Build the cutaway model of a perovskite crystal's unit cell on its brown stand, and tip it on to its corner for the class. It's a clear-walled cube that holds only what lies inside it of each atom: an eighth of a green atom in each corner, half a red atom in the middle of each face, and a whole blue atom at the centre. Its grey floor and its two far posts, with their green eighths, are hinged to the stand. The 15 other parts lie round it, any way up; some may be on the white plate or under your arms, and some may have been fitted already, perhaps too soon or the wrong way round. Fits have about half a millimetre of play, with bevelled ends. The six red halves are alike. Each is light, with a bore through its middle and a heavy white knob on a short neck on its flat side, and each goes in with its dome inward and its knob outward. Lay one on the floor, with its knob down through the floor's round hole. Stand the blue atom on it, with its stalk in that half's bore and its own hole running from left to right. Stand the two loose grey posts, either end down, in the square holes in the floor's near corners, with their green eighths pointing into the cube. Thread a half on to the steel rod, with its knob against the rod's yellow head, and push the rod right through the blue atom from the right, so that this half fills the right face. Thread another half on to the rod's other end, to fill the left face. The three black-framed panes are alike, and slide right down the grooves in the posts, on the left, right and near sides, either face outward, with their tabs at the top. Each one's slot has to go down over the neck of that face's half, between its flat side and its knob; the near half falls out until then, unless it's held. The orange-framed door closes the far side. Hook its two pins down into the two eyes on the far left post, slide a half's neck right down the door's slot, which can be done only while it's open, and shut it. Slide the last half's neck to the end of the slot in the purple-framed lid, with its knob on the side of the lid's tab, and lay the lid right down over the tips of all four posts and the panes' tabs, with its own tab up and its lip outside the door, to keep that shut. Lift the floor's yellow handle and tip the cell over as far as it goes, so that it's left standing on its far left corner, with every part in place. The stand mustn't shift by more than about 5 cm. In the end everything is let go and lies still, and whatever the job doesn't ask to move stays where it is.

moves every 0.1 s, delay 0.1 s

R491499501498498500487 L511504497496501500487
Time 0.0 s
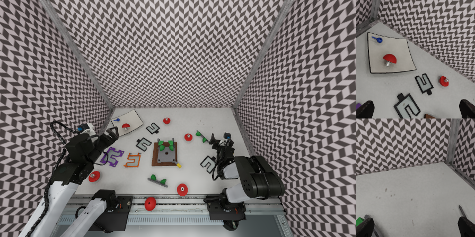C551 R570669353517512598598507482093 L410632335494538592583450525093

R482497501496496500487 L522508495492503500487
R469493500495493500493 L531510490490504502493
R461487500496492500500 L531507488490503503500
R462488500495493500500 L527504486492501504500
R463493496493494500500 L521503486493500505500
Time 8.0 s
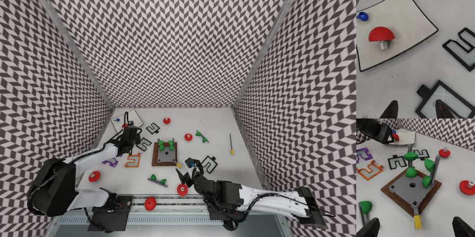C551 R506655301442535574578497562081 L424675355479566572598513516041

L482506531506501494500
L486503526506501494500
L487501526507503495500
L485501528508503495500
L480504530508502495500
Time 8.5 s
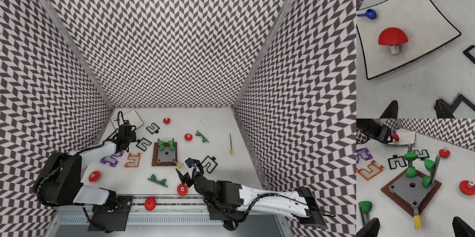C551 R506655301442535574578497562081 L413680361476566571597513521041

L484503526507502495500
L490499525508503495500
L494495526509504495500
L494496526509503495500
L494495525508503496500
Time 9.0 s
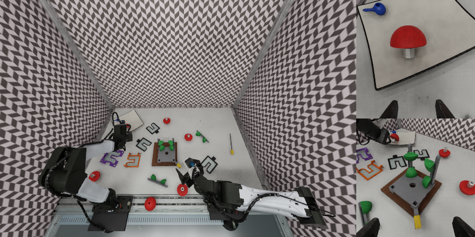C551 R506655301442535574578497562081 L403687364473568568596514524041

L496491525509503496500
L499488526510503496500
L500486526510503495500
L500486526510503495500
L499487526510503496500
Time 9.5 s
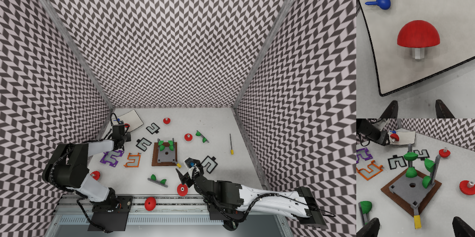C551 R506655301442535574578497562081 L399689365472569567596514526041

L499488525510503496500
L502487524510504496500
L504485523510504496500
L506483523510504496500
L506483522510504496500
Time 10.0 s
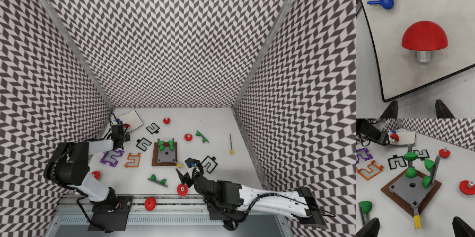C551 R506655301442535574578497562081 L398690366471569567595514526041

L506484522510504496500
L506484521509504496500
L505486519508503496500
L504489513506502497500
L503495507504501498500
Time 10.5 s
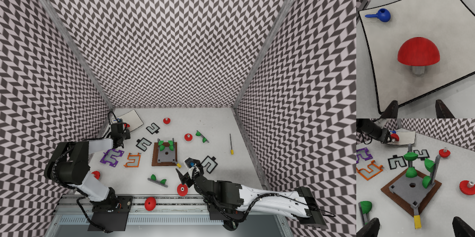C551 R506655301442535574578497562081 L399687371475565572596510524041

L501499502
hold
hold
L499501498
L499502498
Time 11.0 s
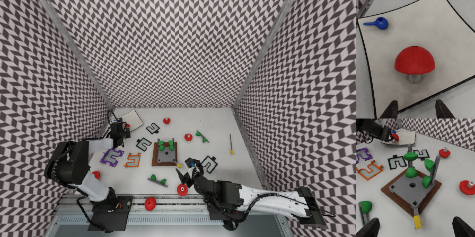C551 R506655301442535574578497562081 L399686372476563574597508524041

L500502498
L499502498
L499502498
L500502498
L500502498
L499494505507500502540
L498486512516501504540
L497484516523502506520
L496483518527503507500
L495495515525503508500
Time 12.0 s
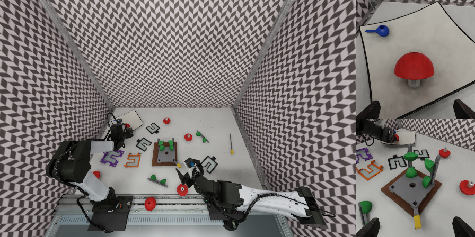C551 R505655301442535574578497562081 L399687374476552582597507524080

L495502511521503507500
L497502509517503506500
L498493513513503505500
L497485519512502504500
L497488521508502502500
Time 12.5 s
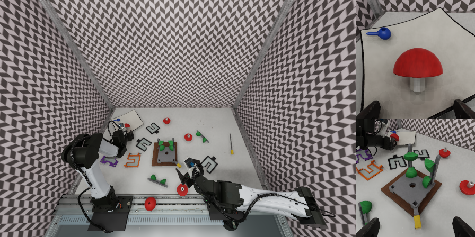C551 R505655301442535574578497562081 L397693376474539588596509525080

L498491522506502502500
L499491518505502502500
L500493515504503502500
L500495513503503501500
L500495514503502501500
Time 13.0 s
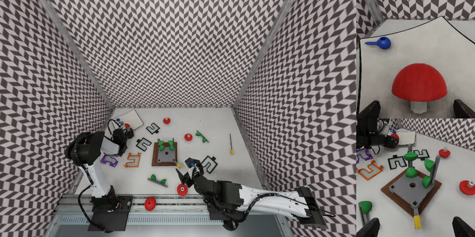C551 R505655301442535574578497562081 L395692381473537589596509525080

L500495513503502501500
L501496513503502501500
L500497512502502501500
L501496510502502501500
L501496508
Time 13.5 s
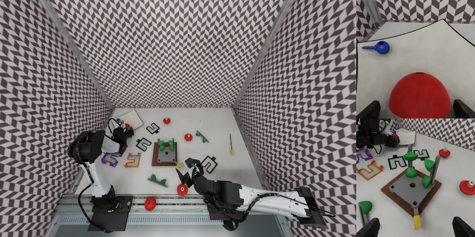C551 R505655301442535574578497562081 L394693384473535590596509525080

L502497506
L502497505
L502497505
L502497505
L502497504
L501498502
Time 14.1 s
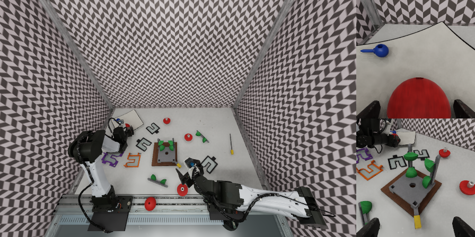C551 R505655301442535574578497562081 L395692386474534590597509524080

hold
hold
hold
L500499500501500500469
L500499500501500500469
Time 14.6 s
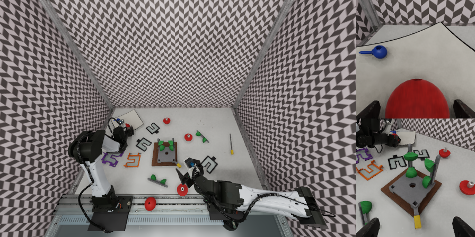C551 R505655301442535574578497562081 L395692386475534590597509524072

L500499500501500500484
L500499500500500500488
L500499500500500500488
L500499500500500500488
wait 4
L500491500
L500483500
L500475500
L500467500
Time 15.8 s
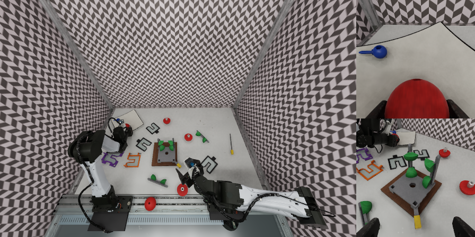C551 R505655301442535574578497562081 L395691385475535590597510523062

L500463501
L500464501
R496498501498497497500 L508466493501501500490
R492497502496495494500 L517466485501503501490
R488494503494492492500 L525466478502505501490
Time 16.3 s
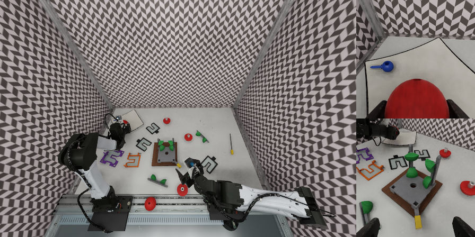C551 R505653301441535573578499563081 L395678385475532591597509523062

R485496501492490489500 L531469474502506502490
R485501499491488487500 L533473473502506502490
R489505497492489488500 L523482479501504502490
R490505497491489489500 L522483480502504502490
R490504498490488489500 L525483479502504503490
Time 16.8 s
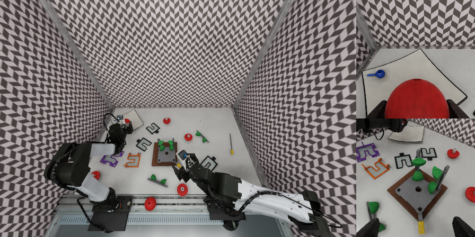C551 R499649303439547564571497570081 L407667378484527595599509514062

R488498500489487490500 L532481476503506503490
R490500497491489492500 L525482481503505502490
R491501497491489492500 L524483482504505502490
R492500500490490492500 L526485482504505502490
R491495506489490493500 L535484478505507502490
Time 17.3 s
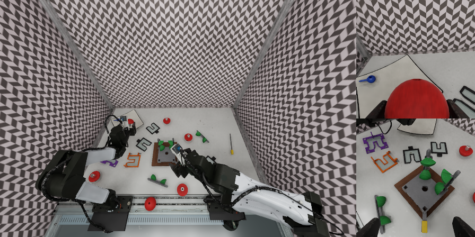C551 R495645306437557553564499577081 L418662372492523597599511505062

R493496503491492495500 L528483483505506501490
R493497501490491496500 L526481484506505501490
R494498501488490496500 L527480484507505500490
R493493507487490496500 L535479481508507500490
R494497503490491497500 L526481484507506500490
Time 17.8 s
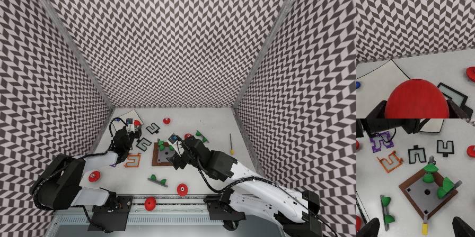C551 R492638312436563544560506580081 L433657366505519598599512493062

R494497501489490498500 L524479485508505499490
R496498502488490499500 L526477484508506499490
R495492509487491500500 L534476481509508499490
R496496504490492500500 L526479485507506499490
R496497502489491501500 L524479485507505498490
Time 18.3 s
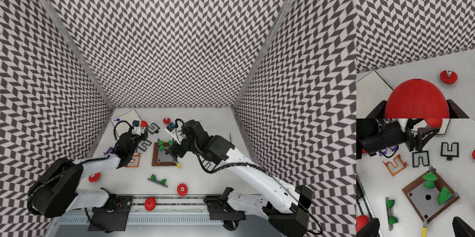C551 R490632319432565534555514582081 L447652361517512598597513481062

R498498504488491501500 L526478485507505498490
R498493511487491503500 L534474482508507498490
R498497506489492502500 L525476486508505497490
R499498504489491503500 L523472488508505497490
R501498506489492504500 L525468488509505496490
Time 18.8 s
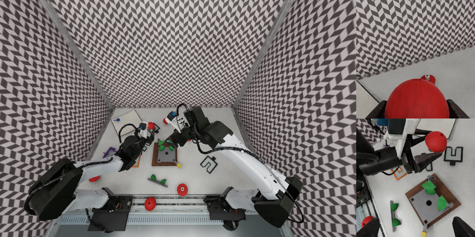C551 R489627325428565525550523584081 L458649356527509596595514472062

R502495514489493506500 L534464485509507495490
R501499509490494504500 L527466488509505495490
R501500508490493505500 L525465490508505494490
R503500509489493506500 L526465490508505494490
R504499514489493507500 L532464488508506494490
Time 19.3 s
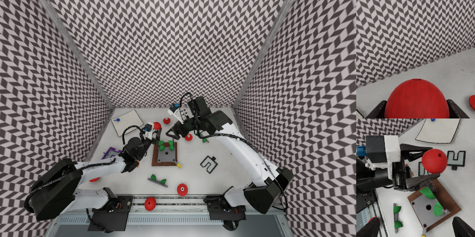C551 R491623334423561519545532583081 L470642351537502593592513463062

R504501510490494506500 L527469489507505495490
R503504505490494505500 L523475492505503496490
R503505501491494505500 L519481494504502497490
R504505503492495505500 L519483495503502497490
R504506503492496504500 L517485495503502497490
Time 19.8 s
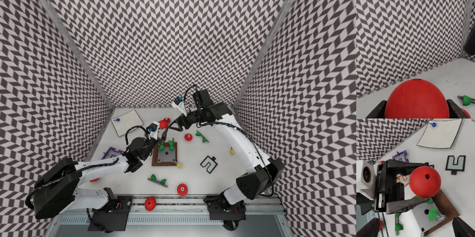C551 R493621341419556515542539582081 L481634347545496589589512456062

R502506501492496504500 L513487496503501497490
R501505499493496503500 L511488497502501498490
R501506498493496503500 L510488497502501497490
R501506498493496503500 L509487497503501497490
R501507499493497503500 L510489497502501498490
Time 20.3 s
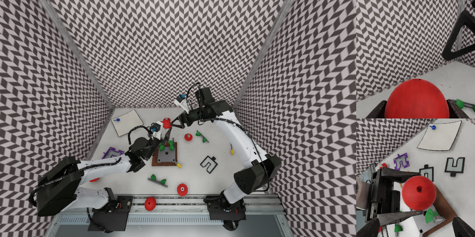C551 R495621344417554514541541582080 L485632346547494588588512454062

R501507499492497503500 L510489496502501498490
R500506497493497502500 L508488497502500498490
R499506496493497502500 L505491498
R499506494494497502500 L502493499
R499507493494497502500 L501495500
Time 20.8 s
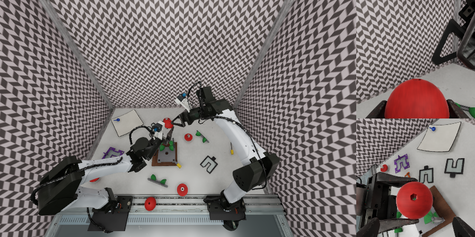C551 R495621346416553513540543581080 L487631346548493587587512453062

R499507494494497501500 L501494499
R499508494494497501500 L502494499
R500508495494497501500 L502495499
R500506496495498501500 L501496500
R500504497497499500500
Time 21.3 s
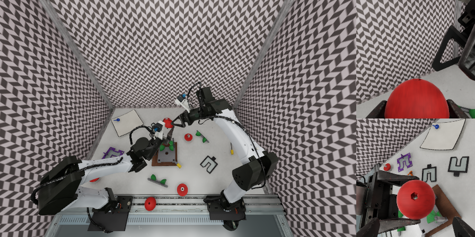C551 R495622345415553509538547580080 L488629346548492587588511453062

R500501497
R500501499
hold
hold
hold
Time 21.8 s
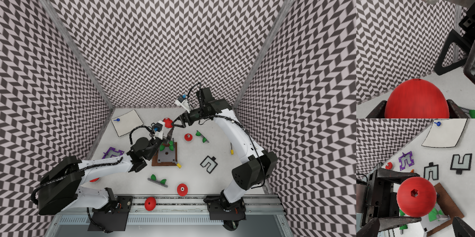C551 R495623344415553508537548580080 L488629346547492588588511454062

R493503503503501499500
R488506505506501497500
R484509505507502497500
R483511504506502496500
R489508505505503497500
R492504507504503498500
R492505508503504499500
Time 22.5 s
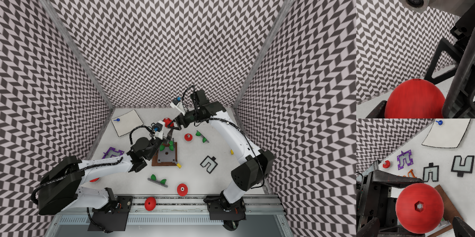C551 R490626344417554509537543582080 L488629346547492588588511454062

R493505506502503499500
R493507505502503499500
R493507506502503499500
R492508506501503499500
R494506505501503499500
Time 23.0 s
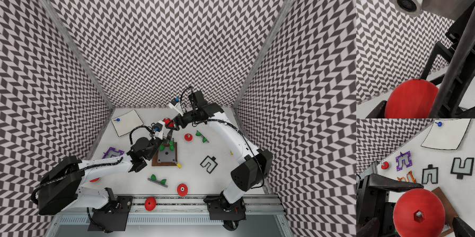C551 R487627344416554509537543583080 L488629346547492588588511454062

R494507505501503498500
R494509505500502498500
R494509505
R496507505
R498505505501503499500
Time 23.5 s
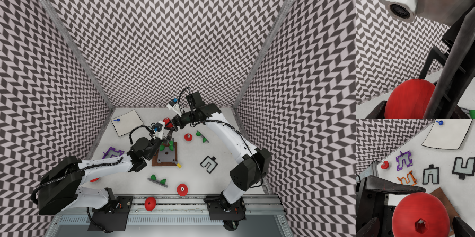C551 R486629344417555508537543582080 L488629346547491588588511454062

R498503504502503499500
R499503504502503499500
R499501504502503499500
R499500503
R500498502
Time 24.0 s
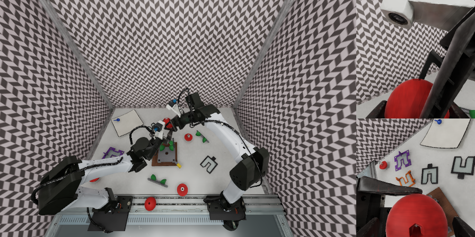C551 R485630345417555510538542582080 L488629346547491588588511454062

R500498501
R501497499
R501497499
R501497498
R501497498
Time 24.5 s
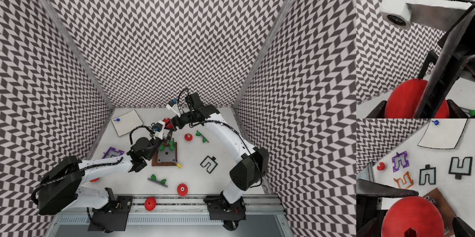C551 R485631346418556511540542582080 L488629346547492588588511454062

R501497498
R501497498
R501497498
R500498499
hold
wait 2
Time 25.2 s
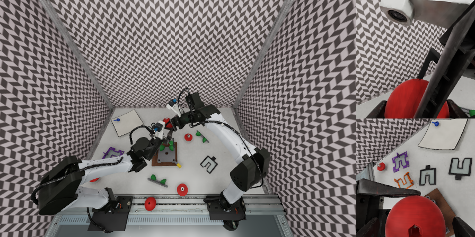C551 R485630345418555512539541582080 L488629346547492588588511454062

R500501499499499500468
R500501499499499500468
R500500499499499500483
R500501500500500500488
R500501500500500500488
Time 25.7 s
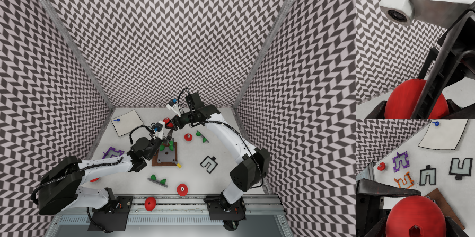C551 R485630345417555512539541582062 L488629346547492588588511454062

R500501500500500500488
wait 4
L500500499500500500514
L500500499500500500513
L500500500500500500510
hold
hold
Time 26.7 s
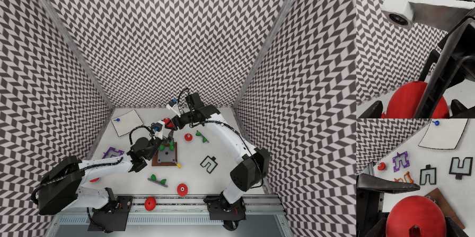C551 R485630345418556511539542582062 L488629346547491588588511454074

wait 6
L495502491
L490503482
L486504474
R500498500 L483505470
R511492500501503501490 L485508479499500503500
R523486499501507502490 L488511489498500506500
R534480494502511503490 L492514494497500510500
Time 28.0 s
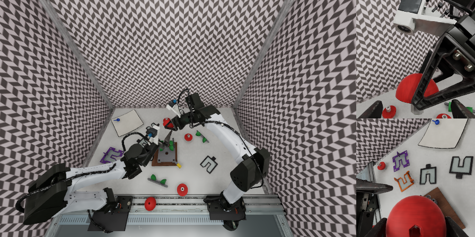C551 R487630344418556512540542582062 L483627337548489587588510453074

R541475491502513504490 L493516495497501513500
R541474490503514504490 L493517494497502514500
R539477489503515504490 L494520493496504517500
R538483487501517503490 L495523493496506520500
R537486486500517503490 L496526493495507521500
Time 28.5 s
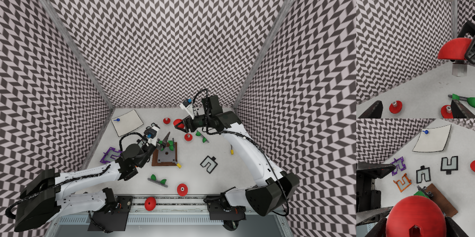C551 R501622338418551526550541577062 L481628336549495587586519453074

R535487483501518503490 L495526493495508522500
R533490480501518503490 L494525494495509523500
R527493482501516503490 L494520494496509520500
R522494482501514502490 L492521495496510521500
R518497483500514502490 L492524495495511522500
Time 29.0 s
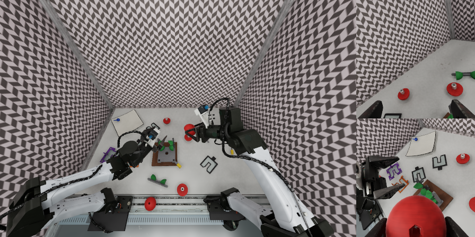C551 R514616326422546543562541568062 L477633335554511583576537446074

R513500482500513502490 L489529495493513524500
R511501482499513502490 L489532493491514525500
R505500485500511501490 L488536490490516524500
R504501489499511501490 L488539488488518523500
R502503493499511500490 L486541485486519521500
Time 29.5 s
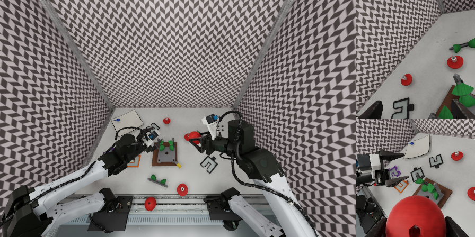C551 R517616315426544551567541563062 L471641336557530576559549436074

R501504496499512500490 L485540483485521519500
R500503499500513500490 L486541479483522516500
R499502502501513500490 L485543476481523514500
R498501508502515501490 L486543471479524510500
R497500512503516501490 L485541468478525506500
